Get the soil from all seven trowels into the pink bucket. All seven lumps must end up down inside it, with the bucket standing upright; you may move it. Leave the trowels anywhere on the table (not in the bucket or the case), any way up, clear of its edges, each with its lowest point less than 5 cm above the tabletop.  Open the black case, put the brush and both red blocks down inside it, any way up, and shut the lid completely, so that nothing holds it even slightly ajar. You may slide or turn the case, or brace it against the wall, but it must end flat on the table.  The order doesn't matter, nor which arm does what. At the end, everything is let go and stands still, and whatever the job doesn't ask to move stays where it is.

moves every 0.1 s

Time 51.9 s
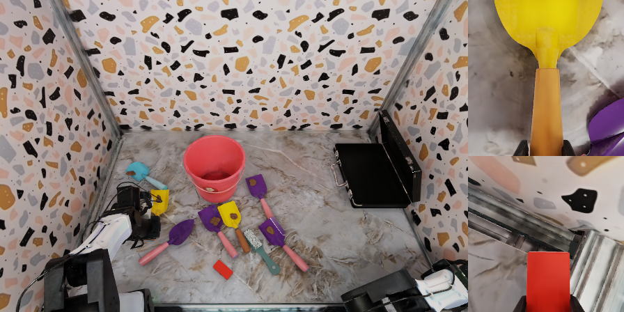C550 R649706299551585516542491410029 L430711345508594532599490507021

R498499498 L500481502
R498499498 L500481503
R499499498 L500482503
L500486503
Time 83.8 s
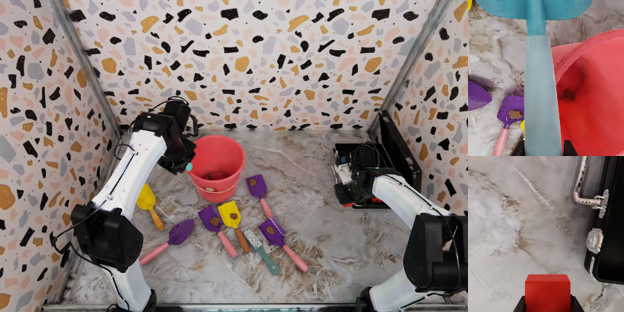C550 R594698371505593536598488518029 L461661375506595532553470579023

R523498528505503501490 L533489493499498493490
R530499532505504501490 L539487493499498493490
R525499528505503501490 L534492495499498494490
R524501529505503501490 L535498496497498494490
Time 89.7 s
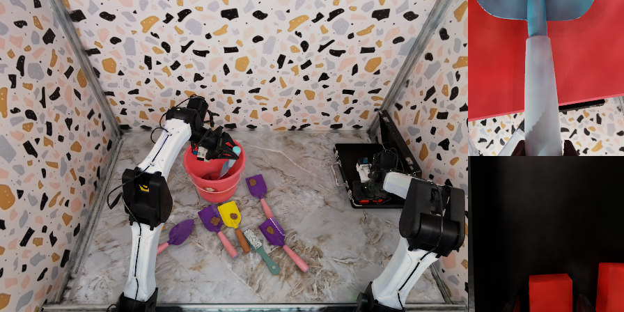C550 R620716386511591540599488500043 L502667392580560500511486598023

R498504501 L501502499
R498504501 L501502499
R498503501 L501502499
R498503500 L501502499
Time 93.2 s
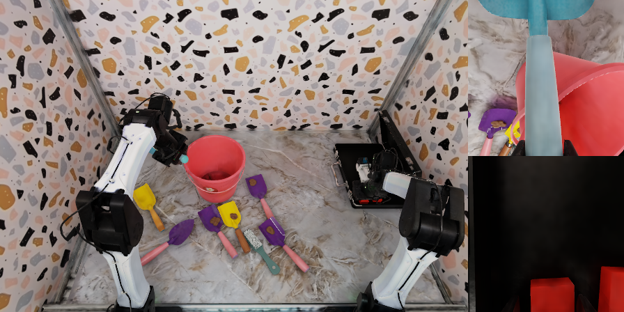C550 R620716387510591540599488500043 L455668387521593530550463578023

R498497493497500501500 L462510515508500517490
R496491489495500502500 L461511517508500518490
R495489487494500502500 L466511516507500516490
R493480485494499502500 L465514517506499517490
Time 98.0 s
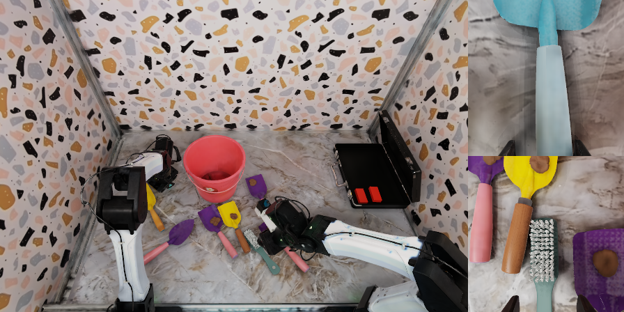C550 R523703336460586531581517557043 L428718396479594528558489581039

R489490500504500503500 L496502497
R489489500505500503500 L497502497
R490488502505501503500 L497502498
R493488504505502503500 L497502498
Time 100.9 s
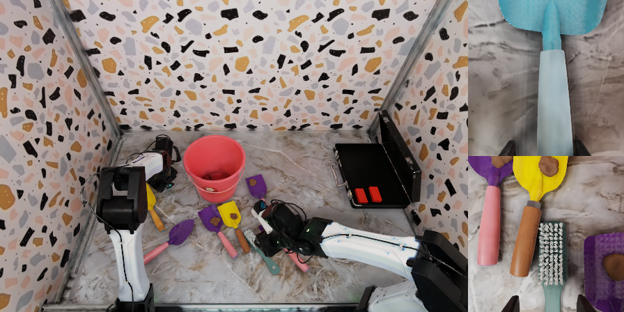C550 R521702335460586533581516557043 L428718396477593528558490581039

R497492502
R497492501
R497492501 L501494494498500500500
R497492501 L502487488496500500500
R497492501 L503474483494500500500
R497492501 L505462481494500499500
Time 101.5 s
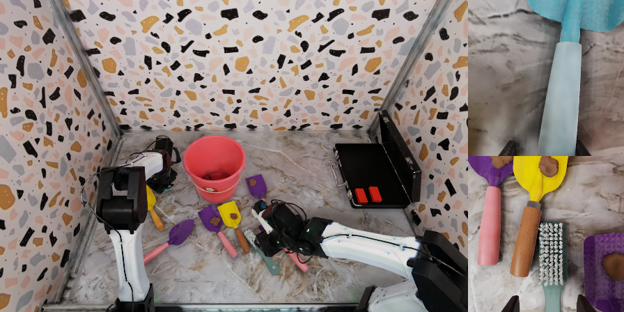C550 R521702335460585533581516557043 L427718392477595521558496581039

R497492501 L507442495501500499500
R498494501 L508424510510500499500
R499497501 L508430515513500499500
L507445512512500499500
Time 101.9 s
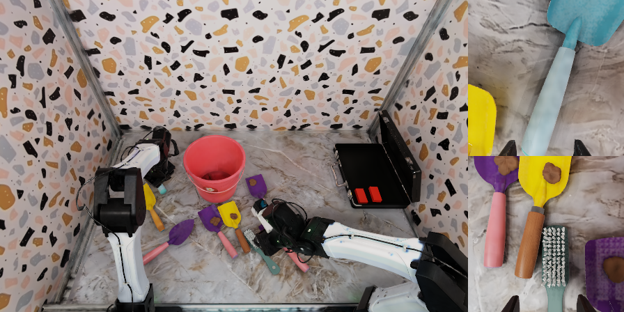C550 R520700335458584534580517557043 L427706393477595521558496581039

L507464505508500499500
L507475503506500499500
L507475506507500499500
L507474507508500499500
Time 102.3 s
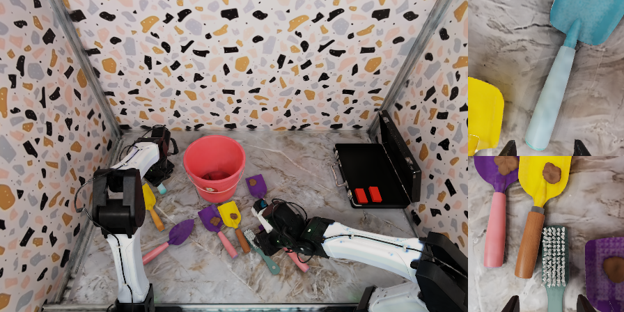C550 R520700335458584534580517557043 L427705392477595520558497581039

L507474508509500499500
L508474509509500499500
L508474508509500499500
L507474508509500499500
L507474508509500499500
L507474508509500499500
L507474508508500499500
L507475507508500499500
L507474508509500499500
L507474509509500499500
L507474508509500499500
L507474508509500499500
L508474508509500499500
L508474508508500499500
L507474507508500499500
L507474508509500499500
L507474509509500499500
L507474509509500499500
L507474508509500499500
R503504495498500494500 L507474508509500499500
R506508490495500487500 L508474508509500499500
R508511486493500482500 L507474508508500499500
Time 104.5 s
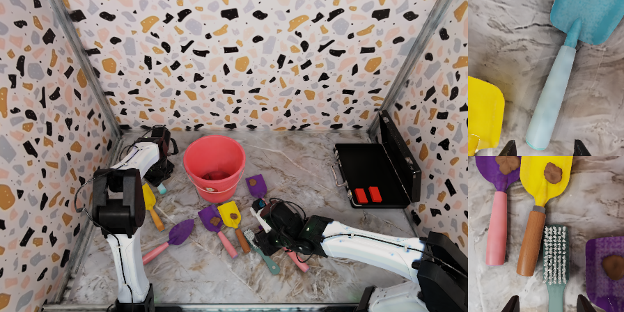C550 R519699335462586533580513558043 L427705392477595520558497581039

R513518483490501478500 L507474508508500499500
R518528483489502477500 L507474508509500499500
R520533484490502478500 L508474509509500499500
R517539489492502483500 L507474509509500499500
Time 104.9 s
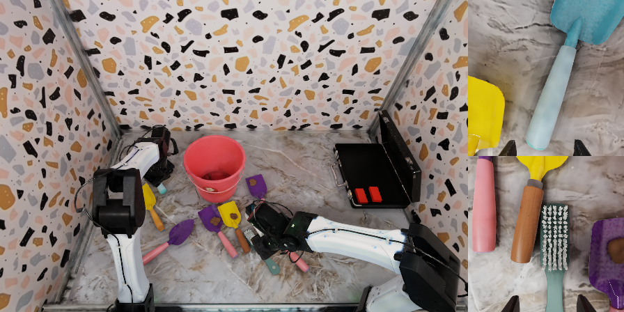C550 R521704331477594527582503558043 L427705392477595519558497581039

R513541493494502488500 L507474508509500499500
R508537498496502493500 L507474508509500499500
R506535499498501495500 L507474508509500499500
R506529498498501496500 L507474508509500499500
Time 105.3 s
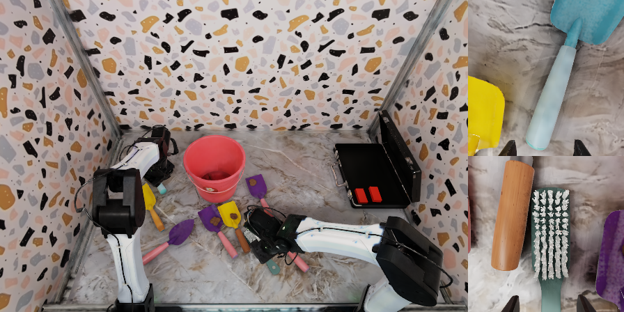C550 R521712331483596524582500557043 L427705392477595520558497581039

R506525498499501497500 L507474508508500499500
R507522497499501497500 L506476507508500499500
R508522496498501497500 L505477507508500499500
R508520495498501496487 L505478507508500499500
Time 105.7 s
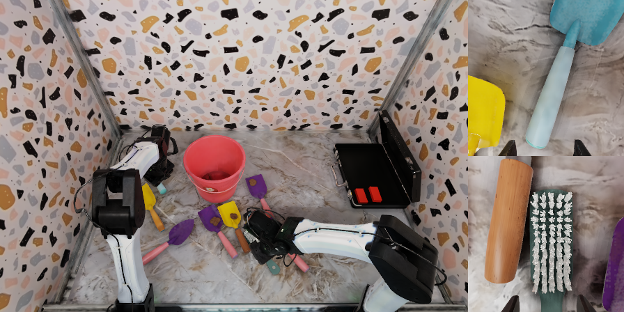C550 R521714332482595525582500557040 L427705392477595520558497581039

R509518495497501496487 L505478507508500499500
R509516495497501496474 L505478507507500499500
R510515494497501496481 L505478507507500499500
R510515494497501496478 L505478507507500499500
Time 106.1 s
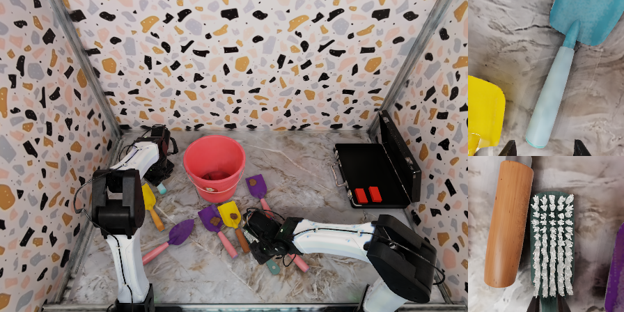C550 R520715332482595525582501557007 L427704392477595520558497581039

R510516494497501496487 L505478507507500499500
R511502494497501495500 L505478507507500499500
R511488494497501495500 L505480507507500499500
R510475494497501496500 L505485506506500499500
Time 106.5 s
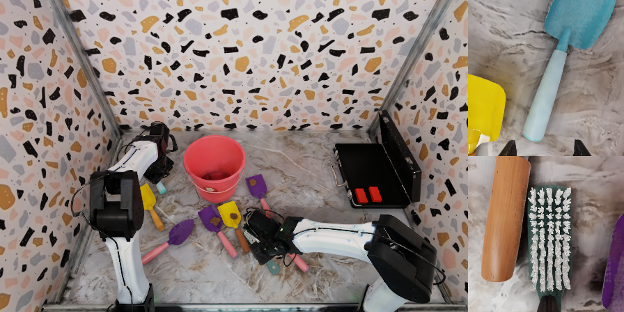C550 R521714331484596524582500557000 L427701393477594524558494581039

R507463496498501497500 L504493504503500499500
R508473496 L503499503
R511490494497501496500 L503501503
R514505492496501494500 L502501503
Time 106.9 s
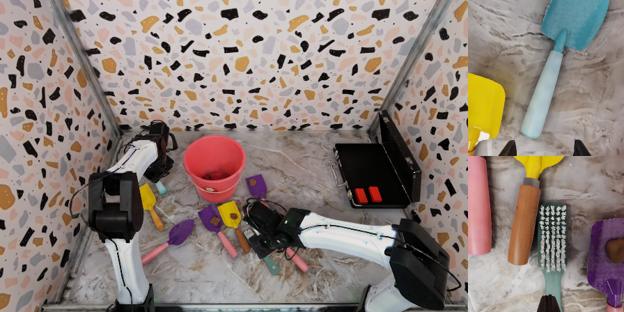C550 R520703332482595525582501557000 L428699393477594525558492581039

R513509493497501495500 L502501503
R510508494497501496500 L503501503
R509507495498501497500 L503501503
R509507495498501497500 L502500503
R509507495498501497500 L503501503
R509507495498501497500 L503501503
R509507495498501497500 L503501503
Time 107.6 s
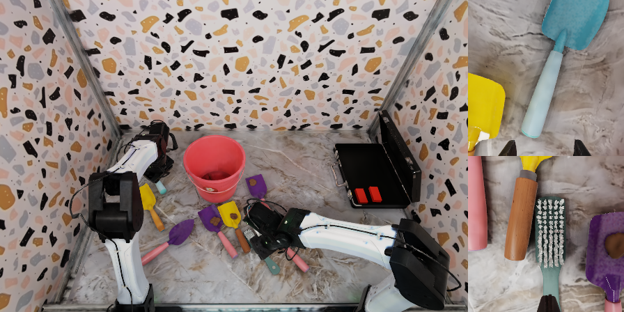C550 R521704331483596524582500557000 L428699393477594525558492581039

R508507496498501497500 L503501503
R506505497498500497500 L502501503
R504502499 L502501503
R502502499 L502501503
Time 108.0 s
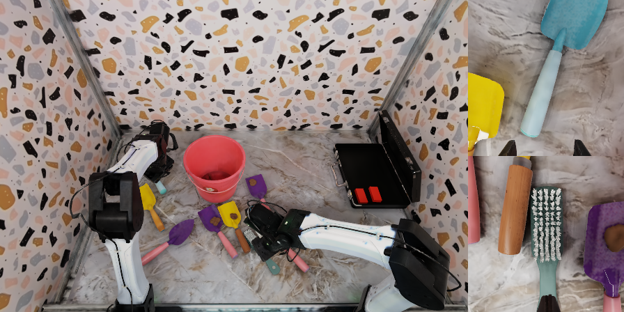C550 R523705330485596523583499556000 L428699393477594526558492581039

L501501503
L501501502
L501501502
L501502502
L501502502
L501502502
L501501502
L501501502
L501501502
L501501502
L501502502
R500504501500500500528 L501502501
R500507501500500500528 L500502501
R499510501500500500518 L500502501
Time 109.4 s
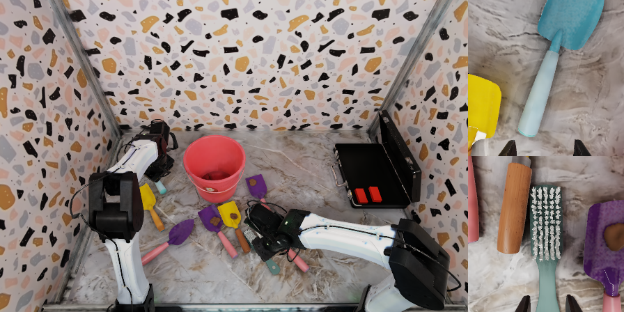C550 R523705330486596523583499556027 L428698393478594526558491581039

R499511501 L500502500
R499511501500500500514 L500502500
R498511501500500501514 L500502500
R498511501500500501508 L500502500
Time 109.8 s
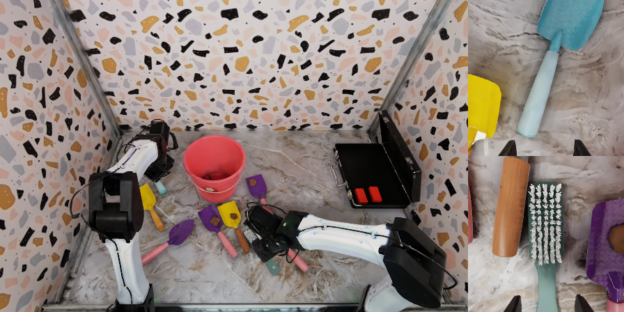C550 R523708330486596522583499556040 L428698394478594526558491581039

R498512501 L500502500
R498512501 L500503500
R498510501 L500502500
R498511501 L500502500
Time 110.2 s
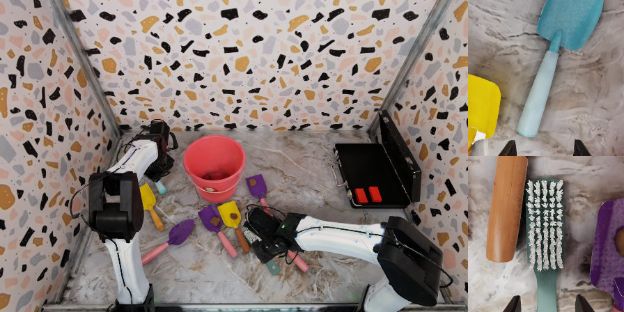C550 R523710330486597522583499556041 L428698394478594527558491581039

R498511501 L500502500
R498510501 L500502500
R498511501 L500502500
R498510501 L500502500
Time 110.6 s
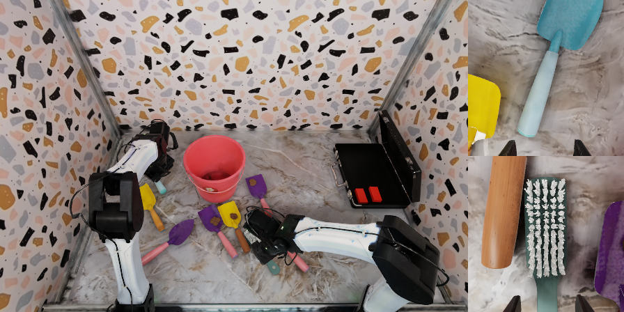C550 R523713330486596522583499556041 L428698394478594527558491581039

R499510500 L500502500
R499511500 L500502500
R499511501 L500502500
R498510501 L500502500
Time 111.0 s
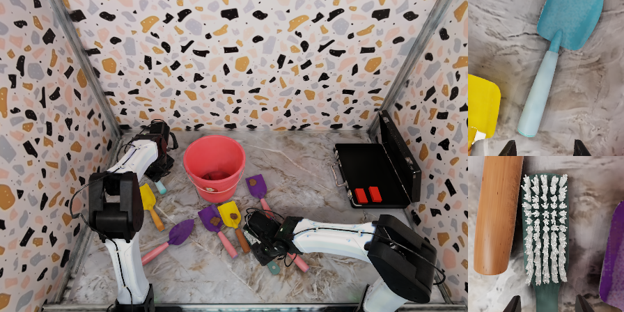C550 R523715330486596522583499556041 L428698394478594527558491581039

R498509501 L500502500
R498509501 L500502500
R499509500 L500502500
R500510500 L500502500
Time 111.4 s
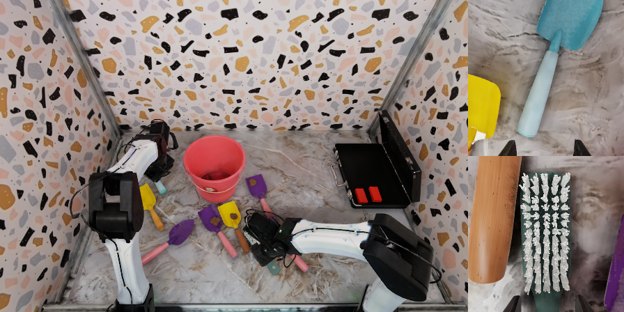C550 R522717331486596523583499556041 L428698394478594527558491581039

R499510500
R499510500 L500502500
R499509500 L500502500
R499510500 L500502500
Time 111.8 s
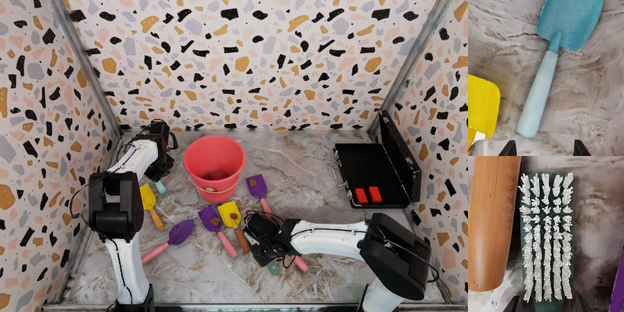C550 R522718331485596523583499556041 L428698394478594527558491581039

R501512499 L500502500
R502514498
R503516497
R500500500500500500500
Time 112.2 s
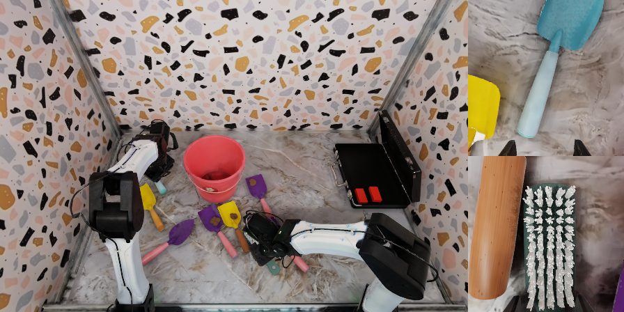C550 R521718332484595525583500556041 L428699394478594526558491581039

R500500500
hold
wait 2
R500501499500500500491
R500502499500500500491
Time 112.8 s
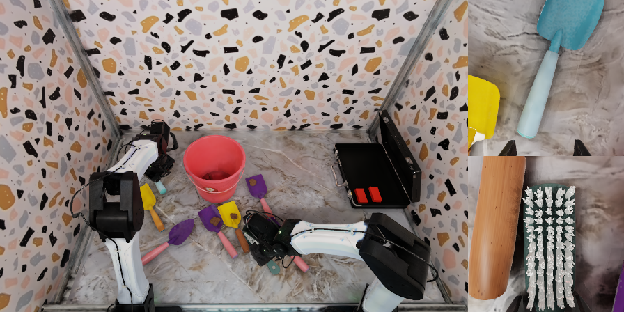C550 R521718332484595525583500556035 L428699394478594526558491581039

R500501500500500500482
R500501500500500500487
R500502500500500500473
R500502500500500500476
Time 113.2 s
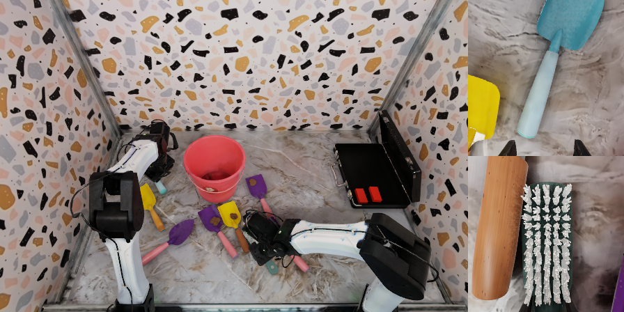C550 R521718332483595525583500556022 L428699394478594526558491581039

R502490499499500499479
R502476499499500499479
R501462499500500500479
R499451500
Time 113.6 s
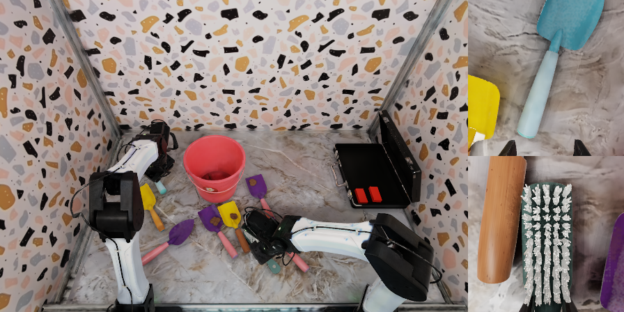C550 R521713332486596524583498556021 L428699394478594526558491581039

R498460501501500503490
R499475500
R502491499
R502495499
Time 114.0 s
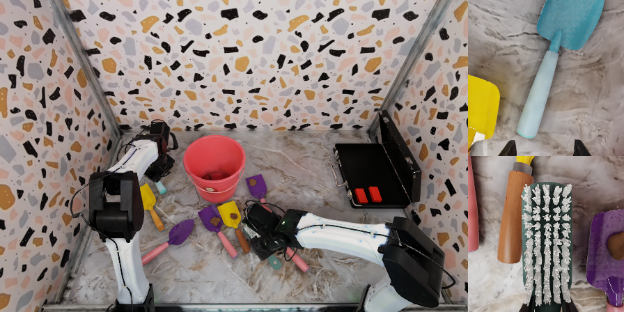C550 R521706331486596524583498556021 L428699394478594526558491581039

R498494501
R497494502
R496493502502500503490
R496493503502500503490
R496493503502500503490
R496493503502500503490
R496493503502500503490
R496493502502500503490
R496493503502500503490
R496494503502500503490
R496494502502500503490
R496494502501500503490
R496494503501500503490
R496494502502500503490
R496494502501500503490
R496494502501500503490
R496494502502500503490
R496494502502500503490
R496494502501500503490
R496494503501500503490
R496494502501500503490
R506493510501500501490
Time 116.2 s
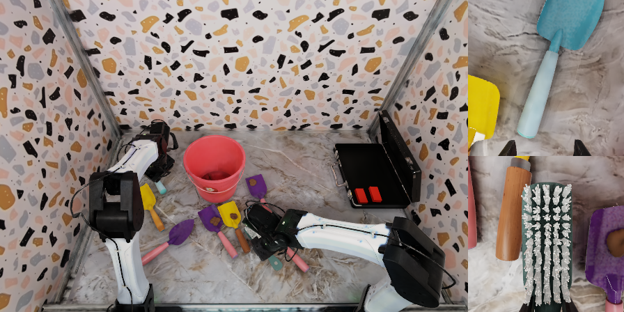C550 R522706331486596523583498556021 L428699394478594526558491581039

R516493518501500500490
R526492527501502499490
R531491529500502499490
R524492521500500499490
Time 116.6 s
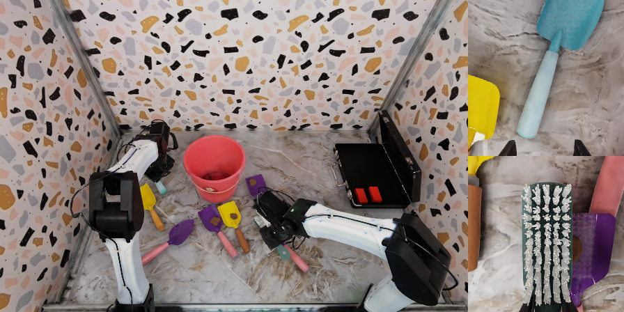C550 R530705339489596524585496552021 L428699394478594526558491581039

R523493520500500499490
R523492522500500499490
R522491523500501500490
R525490528501502500490
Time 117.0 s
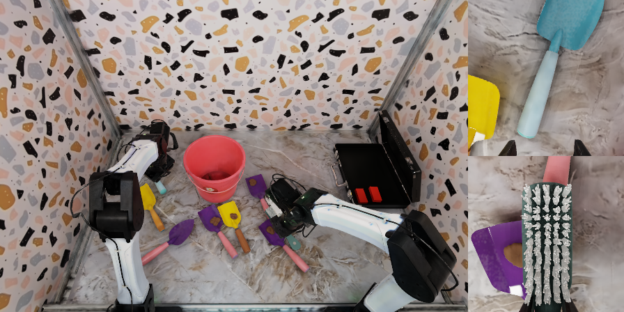C550 R540704347494597524587493548021 L428699394478594526558491581039

R525492527501502500490
R524493526500502499490
R526495527500502499490
R526496528500503498490
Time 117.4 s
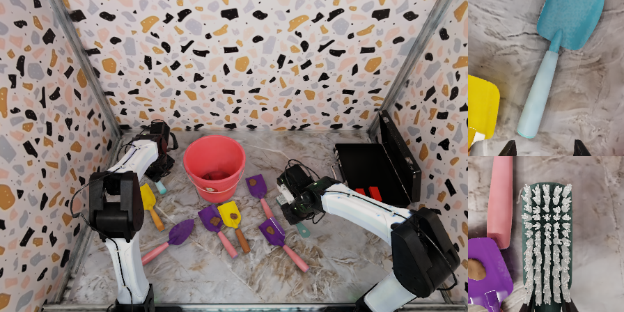C550 R550701357496596527590492543021 L428699394478594526558491581039

R527499527499503498490
R528500527499503498490
R529499528499503498490
R528499528499503498490
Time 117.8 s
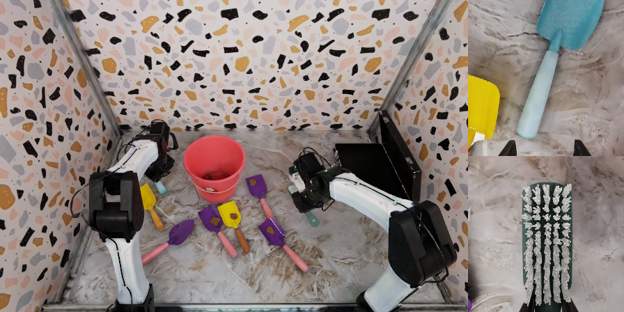C550 R560700366500596527593490537021 L428699394478594526558491581039

R528499529500503498490
R529499529500503498490
R529500527500503498490
R531500528500504497490
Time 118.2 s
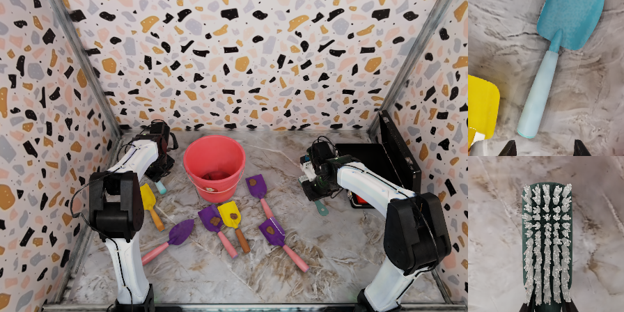C550 R570699375503596528594488531021 L428699394478594526558491581039

R531500529500504497490
R531500528500504497490
R532500528500504497490
R533500528500504497490
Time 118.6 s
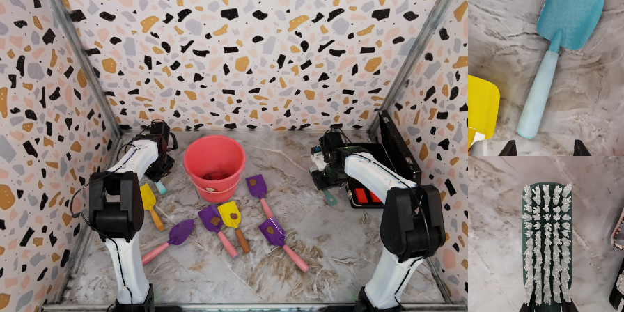C550 R580698384507596528596486525021 L428699394478594526558491581039

R532501527500504497490
R533502527500504498490
R534502526500504498490
R532502526500504498490
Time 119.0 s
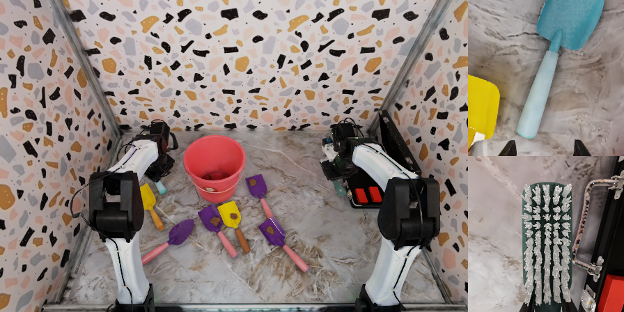C550 R591697394510595529597484518021 L428699394478594526558491581039

R533502526500504498490
R533503527499504498490
R532504525499504498490
R533506525499505498490
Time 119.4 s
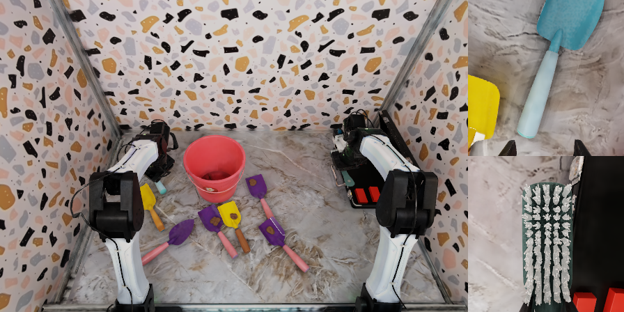C550 R602696403513594530598482513021 L428699394478594526558491581039

R533507524499505498490
R531508525500505498490
R531510527502504498490
R530512529503504498490
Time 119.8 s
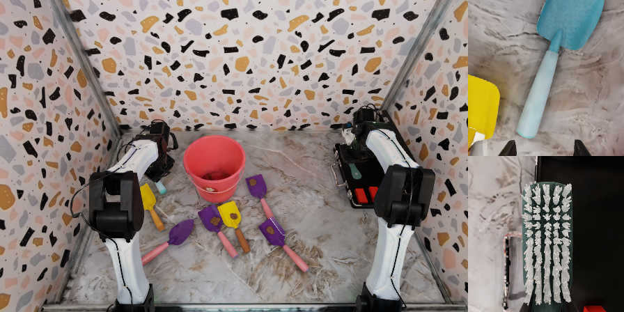C550 R612697412517593532598480506021 L428699394478594526558491581039

R529513532505504498490
R528520532505504498490
R525526528505503499490
R517523522504502499490
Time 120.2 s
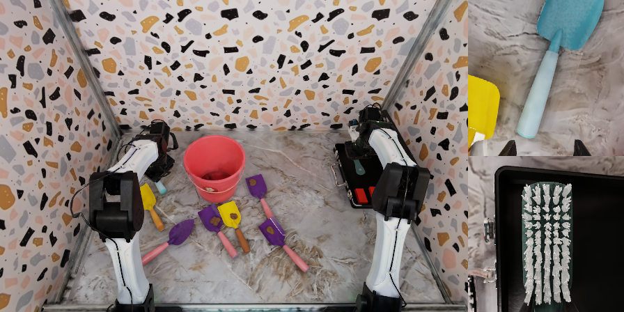C550 R620702419519592535598479501021 L428699394478594526558491581039

R511525514503501499490
R506523511
R504521509502500499490
R502525503500500500490
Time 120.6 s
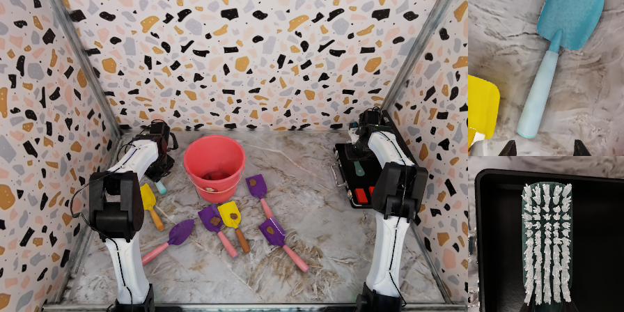C550 R622706422520591536598479500021 L428699394478594526558491581039

R501526500498500500490
R501527497497500501490
R501524498
R501523498497500500490
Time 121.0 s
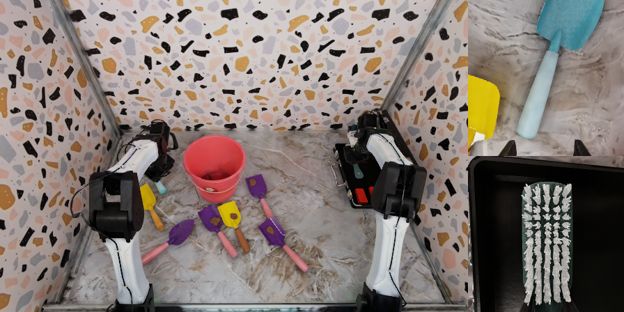C550 R621709421520592535598479501021 L428699394478594526558491581039

R501522499
R501522500
R501522500
R501522500
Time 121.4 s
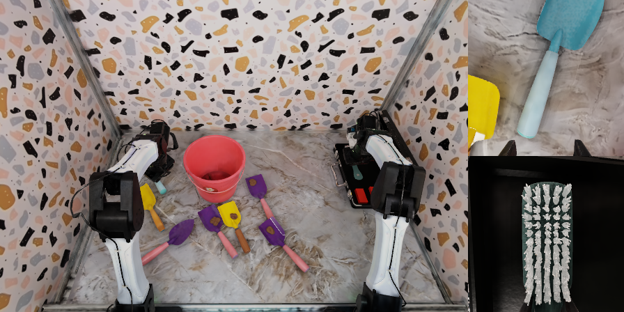C550 R621711420520592534598479501021 L428699394478594526558491581039

R501520500
R501518500
R501516500499500500523
R501516500499500500523
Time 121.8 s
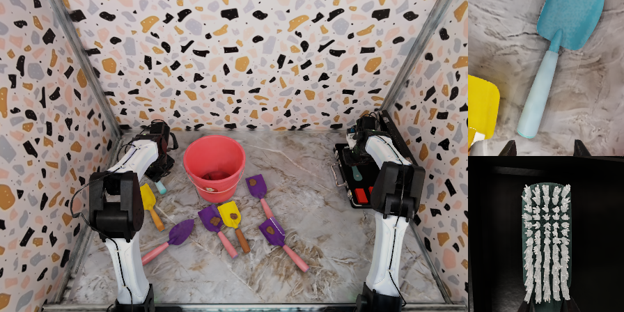C550 R621712421520592534598479501033 L428699394478594526558491581039

R501516500499500500519
R501515499
R501516499
R501515498
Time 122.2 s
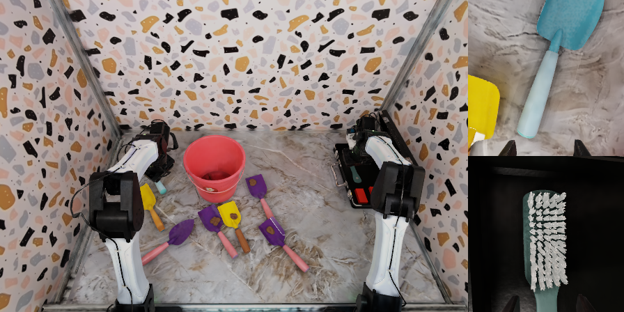C550 R621713421520592534598479501043 L428699394478594526558491581039

R501514499
R501515499
R501514499
R501514499
R501514499
R501514499
R501514499
R501514498
R501512498
R501506499
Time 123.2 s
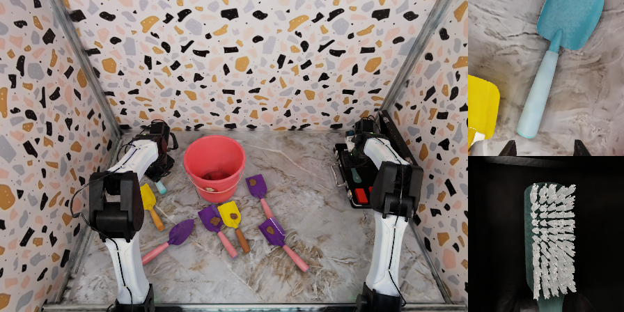C550 R621716420519592533598479501043 L428699394478594526558491581039

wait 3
R500492495498500501500
R499484490496500501500
R498469488497500501500
R497455488499500500500
